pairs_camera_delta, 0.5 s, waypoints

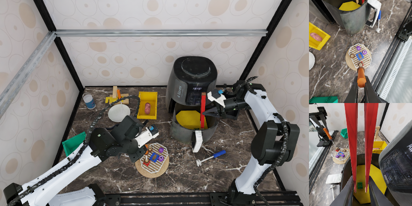R 239 35 801, -89 23 40, 8 -77 63, 31. L -43 188 693, 45 32 83, 52 67 -54, 14. Camera 884, 1 -63 -78

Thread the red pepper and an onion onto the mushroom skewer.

R: rotation rx=-0.1 ry=+0.0 rz=+0.0 grip=-1 | L: position x=+1 y=+9 z=+10 rotation rx=-0.4 ry=+0.1 rz=+0.0 grip=-14
